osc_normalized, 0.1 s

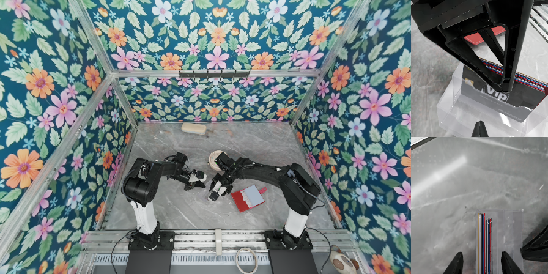R 199 22 70, -24 52 -82, 61 74 28, 39. L 240 77 53, -22 -84 -49, -97 24 2, 0. Camera -110 62 911, 62 0 -78, 0 -100 0

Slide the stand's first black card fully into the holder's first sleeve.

[0.000, 0.001, -0.018, 0.000, 0.000, 0.000, 0.17, 0.000, 0.002, 0.000, 0.000, 0.000, 0.000, 1.00]
